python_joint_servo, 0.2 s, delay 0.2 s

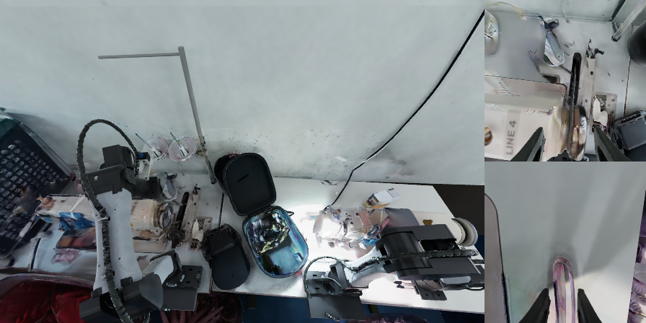R joints -89 92 43 -24 0 2, 6 -592 14, 1 -29 -96, -100 2 -2, 28. L joints 23 61 78 -80 7 14, 208 351 272, 46 6 -89, 12 -99 0, 49. Camera -130 22 830, 65 4 -76, 4 -100 -1
right.servo_j([-1.550, 1.608, 0.755, -0.427, -0.007, 0.039])
right.gripper.move(0.028)
left.servo_j([0.400, 1.062, 1.360, -1.404, 0.125, 0.245])
left.gripper.move(0.049)

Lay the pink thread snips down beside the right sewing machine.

right.servo_j([-1.580, 1.476, 0.777, -0.523, -0.015, 0.015])
right.gripper.move(0.050)
left.gripper.move(0.050)
